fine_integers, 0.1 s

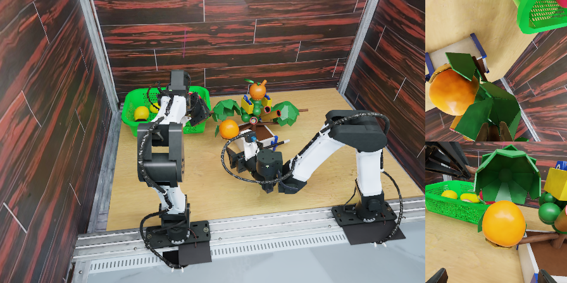R 230 81 149, 95 32 -5, 32 -95 4, 80. L 344 174 215, 52 -58 -63, 85 26 47, 13. Camera -462 256 835, 72 -9 -68, -12 -99 0
23040,8051,14932,-21048,-3875,-20186,7984,34395,17368,21539,15178,16603,-1065,1327

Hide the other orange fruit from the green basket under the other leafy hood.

22293,7048,16016,-21043,-3119,-20336,7948,34407,17348,21525,15180,16604,-1058,1272
